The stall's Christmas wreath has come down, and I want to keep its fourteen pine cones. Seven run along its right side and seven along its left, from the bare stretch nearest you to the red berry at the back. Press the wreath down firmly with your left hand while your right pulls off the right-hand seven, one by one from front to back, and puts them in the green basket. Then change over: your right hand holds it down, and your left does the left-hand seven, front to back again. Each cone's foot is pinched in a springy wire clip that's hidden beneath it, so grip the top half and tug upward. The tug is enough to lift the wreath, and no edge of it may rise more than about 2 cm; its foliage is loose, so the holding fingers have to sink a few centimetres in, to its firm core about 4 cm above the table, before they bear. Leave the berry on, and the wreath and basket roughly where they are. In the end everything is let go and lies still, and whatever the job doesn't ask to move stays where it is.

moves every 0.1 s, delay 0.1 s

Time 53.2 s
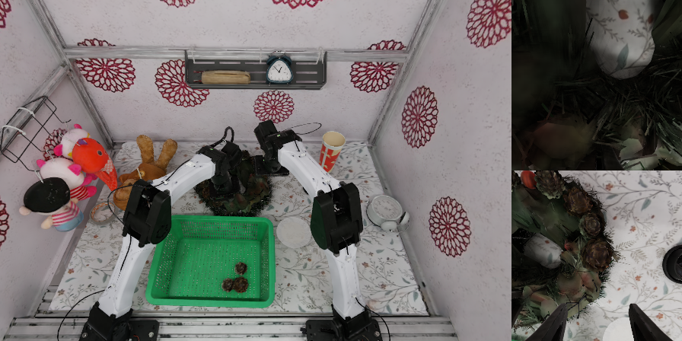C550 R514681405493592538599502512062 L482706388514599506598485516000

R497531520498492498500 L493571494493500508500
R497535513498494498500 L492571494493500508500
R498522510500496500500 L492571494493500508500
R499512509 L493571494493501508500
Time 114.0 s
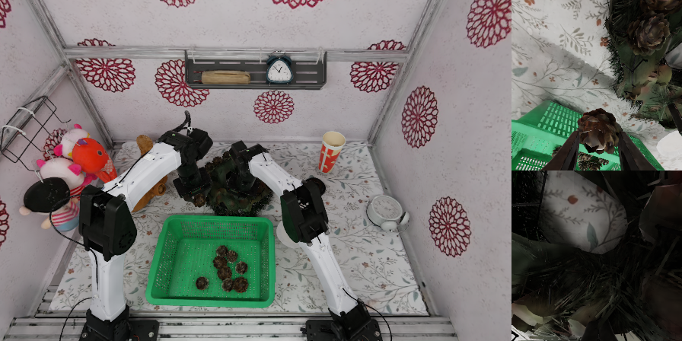C550 R486707392473596503594527477000 L460681372504600504588494546036

R519568484489501486500 L494501432507521511490
R519568484489501486500 L493522442505511508490
R519568483489501486500 L494538453505504504490
R519568484489501486500 L498542461506500501490
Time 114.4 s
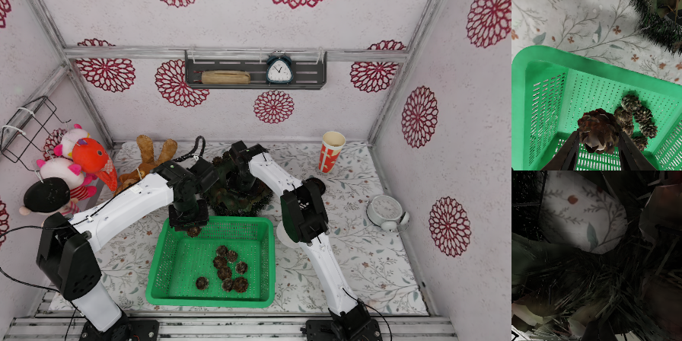C550 R486707392473596503594527477000 L458683345495600505597503523036

R519568484489501486500 L501544466508498498490
R519568484489501486500 L505543467508497497490
R519568484489501486500 L506538473509497496490
R519568484489501486500 L508533478508496496490
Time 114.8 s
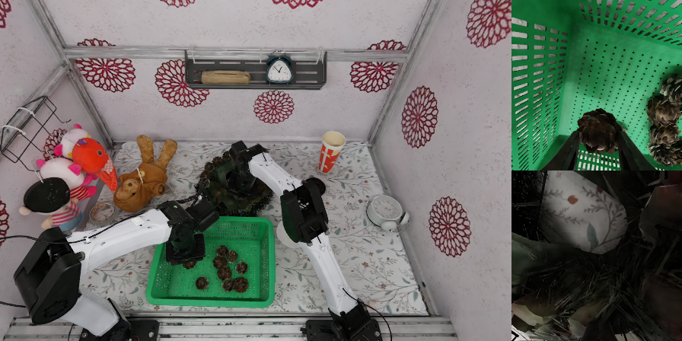C550 R486707392473596503594527477000 L455701329492600504598507521036

R519568483489501486500 L508517492508496496520
R519568484489501486500 L508505502508496496520
R519568484489501486500 L507494509507496496518
R519568484489501486500 L504491507506497498500
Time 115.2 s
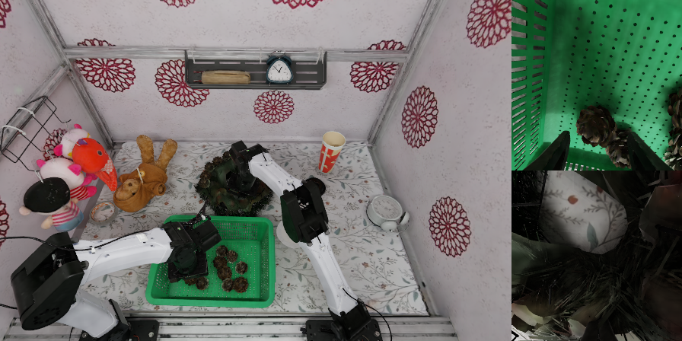C550 R486707392473596503594527477000 L457708324494600507598504522054

R519568484489501486500 L501480515504498499500
R519568483489501486500 L501469525504499500500
R519568484489501486500 L501450543504499500500
R519568483489501486500 L499439553
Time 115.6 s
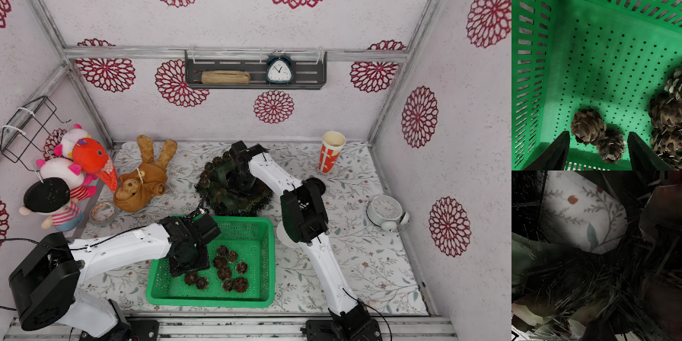C550 R486707392473596503594527477000 L458703329498599511597500525054

R519568483489501485500 L495440558500502504500
R519568484489501486500 L491444557497503506500
R519568484489501486500 L490461560497505507500
R519568484489501486500 L490474563499505507500
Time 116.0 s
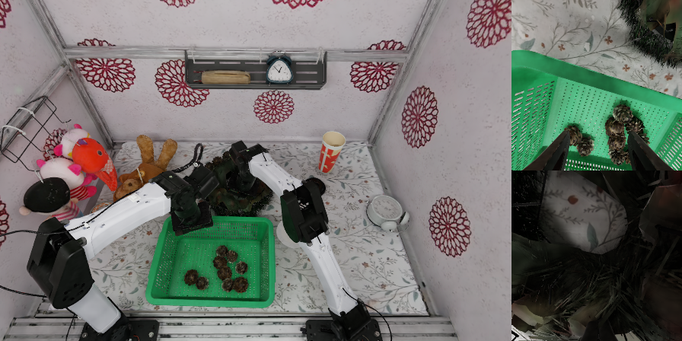C550 R486707392473596503594527477000 L461683353500599516596495528054

R519568483489501486500 L491491567500506506500
R519568483489501486500 L494501572502506506500
R519568483489501485500 L495506576504506505506
R519568484489501486500 L497507578505505505506
